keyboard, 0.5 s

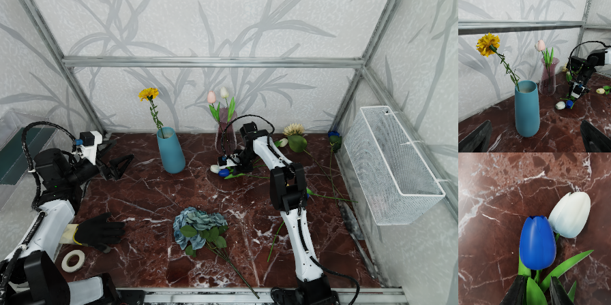R 22 860 609, -46 89 2, -27 -16 95, 24. L -344 586 494, 65 10 76, 76 -2 -65, 94. Camera 885, 0 77 64, 100 0 0

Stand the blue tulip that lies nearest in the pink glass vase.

R> x24
